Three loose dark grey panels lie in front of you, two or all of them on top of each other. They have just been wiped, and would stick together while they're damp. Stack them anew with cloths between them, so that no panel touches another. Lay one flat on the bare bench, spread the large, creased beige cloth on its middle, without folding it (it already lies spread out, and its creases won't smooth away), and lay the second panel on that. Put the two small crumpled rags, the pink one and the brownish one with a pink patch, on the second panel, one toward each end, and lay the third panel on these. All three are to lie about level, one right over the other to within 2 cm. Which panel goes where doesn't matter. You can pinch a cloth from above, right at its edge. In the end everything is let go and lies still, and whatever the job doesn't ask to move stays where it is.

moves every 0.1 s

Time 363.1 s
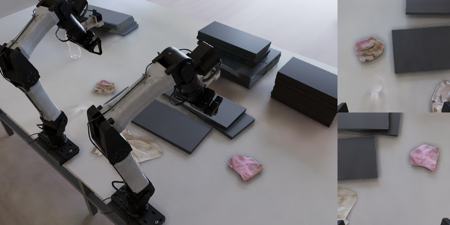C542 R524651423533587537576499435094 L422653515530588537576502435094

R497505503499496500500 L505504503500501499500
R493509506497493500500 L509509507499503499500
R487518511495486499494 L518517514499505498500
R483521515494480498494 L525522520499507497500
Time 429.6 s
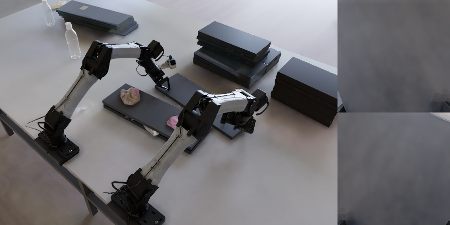C542 R570728478497589546594518470092 L496727551551586502536481408092

R500493502 L502498501
R500493502 L502498501
R500494501 L502498501
R500494501 L502498502
R500493502 L502498501
R500494501 L502498501
R500494501 L502498502
R500494501 L502498501
R489492510504496502500 L511496489498504496500
R478489519507493504500 L519495476495508494500
R471488525509491506500 L524494468494510492500
R468485529510490506500 L527492464493511491500
R465481533512488507500 L530490459492513490500
R468471536515488505500 L531486461492513489500
R470463539517487503500 L532482462493513488500
R471463539517487503500 L532482462493513488500
R471455539518487502500 L531476461493513487500
R471448539519487502500 L531470461493514486500
R470442538520486503500 L530464460492514486500
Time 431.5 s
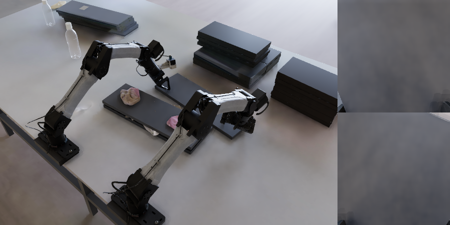C542 R570728478497589546594518470093 L495727551551586502536481409092

R470443538520486503500 L530464460492514486500
R470446538520486503500 L530464460492514486500
R469446536520486504500 L530459460493514484500
R467446535520486505500 L530454460493514483500
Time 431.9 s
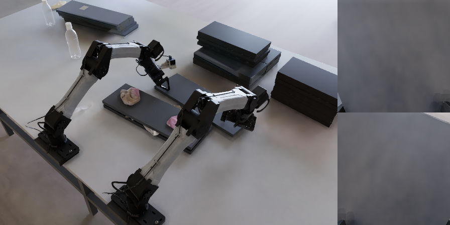C542 R570724478498589547594518470093 L495727550550586501536480409093

R467444534520486506500 L530451460493514483500
R467446534520486506500 L531452460493514483500
R468449535520486505500 L532455461493515482500
R468454535520486505500 L533458462493515482500
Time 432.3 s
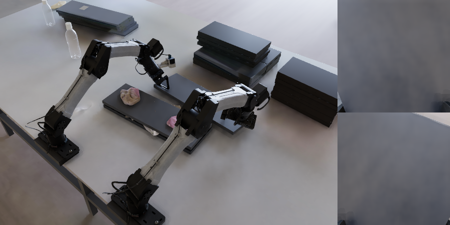C542 R570721478498588547594518470093 L494725549550587500536479409093

R468456536520486505500 L533459463494515482500
R468457536520486505500 L534459464494515482500
R468457536520486505500 L534459464495515481500
R468457536520486505500 L535458465495515481500
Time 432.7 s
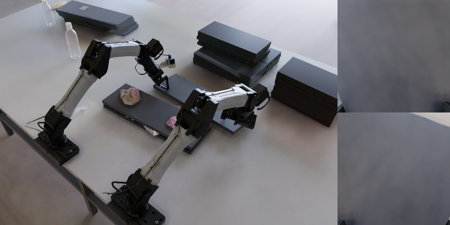C542 R569721478498588547594518470093 L494725549549587499537479409093

R468457536520486505500 L535458465495515481500
R468457536520486505500 L535458465495515481500
R467453533520486505500 L532454465495514481500
R466450531520487505500 L528449465495514481500
R466448530520487505500 L529447464495514482500
R467449530519487505500 L530447464495514482500
R467443531519487506500 L531437465495514482500
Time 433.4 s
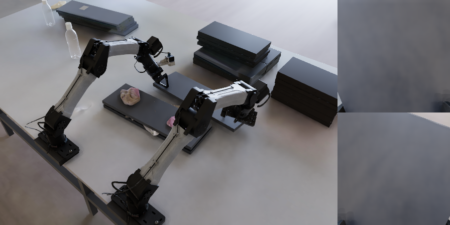C542 R569717478500588548594517470093 L493721548550587500537479409093

R467449531518487507500 L531442466495514482500
R468452532518487507500 L532445467496514482500
R469445532519487506500 L533435468496514481500
R468450531518487506500 L532439467496514482500
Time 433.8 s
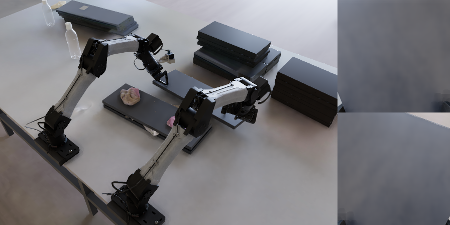C542 R569712478499588548594517470093 L493716548549587499537478410093

R468453532518487506500 L533443468496514481500
R457456528518485507500 L520449461496514482500
R444456522518484508500 L506450452494513482500
R445457523518484508500 L507451454495513482500
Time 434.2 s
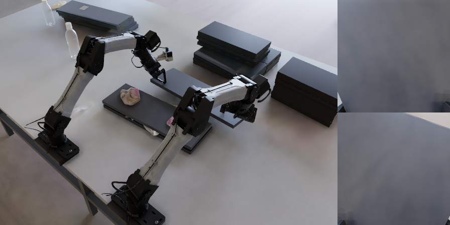C542 R566710475497588547594519470093 L489713544548588498538477410093

R449455527519484506500 L514448460497513480500
R448458532521483505500 L515451463498512477500
R437465528521481506500 L504460456496512478500
R440470528519481508500 L507464457495513480500
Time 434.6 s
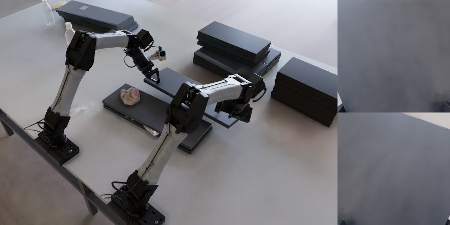C542 R560707472496588547594519471093 L481709539548588499540477411093

R439468530520481508500 L509463459495513479500
R439466531522480507500 L510462459497513476500
R441468529521481508500 L514464459496514477500
R435467528521480509500 L509463456495514477500
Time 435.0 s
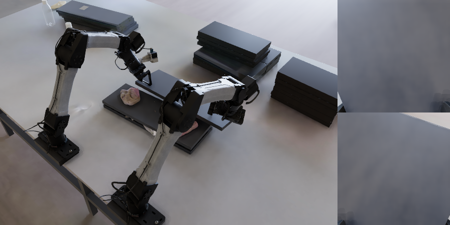C542 R554707470495588547594520473093 L473709535548588500542477412093

R445466533522481508500 L521462464496515476500
R438468529521480509500 L514466458495515476500
R434469526521479510500 L507467455494514477500
R438470527521480510500 L512468457494514477500
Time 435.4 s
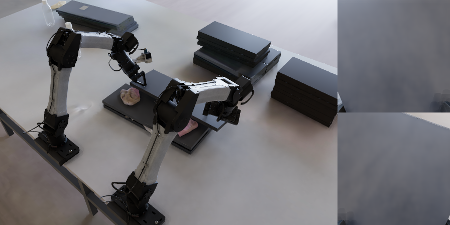C542 R547706469494588547595519476093 L465708532548588502544478413093

R435470525521480510500 L508467457494514477500
R435469525521480510500 L507467458495514476500
R439470525521480510500 L512470460495514476500
R436471523520480511500 L507471459494513477500
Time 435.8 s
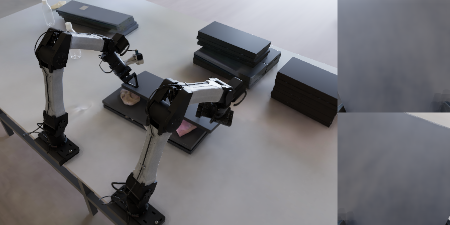C542 R541706467493588548596519479093 L457706528548588504547478414093

R435472521520480511500 L505472459494513476500
R430474517520480512500 L498474456494513477500
R428473516519480512500 L493474454493512477500
R429473516520480512500 L494474455494512477500
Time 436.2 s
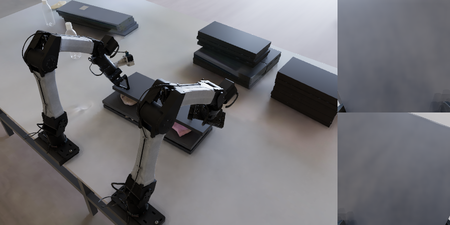C542 R531706463491588547597520483093 L446705523549587507550479416093

R433473516520481512500 L496476455493512477500
R436474516520482512500 L498479456492512477500
R442480518519482512500 L505486459491513478500
R448485520519483512500 L510493461490513478500
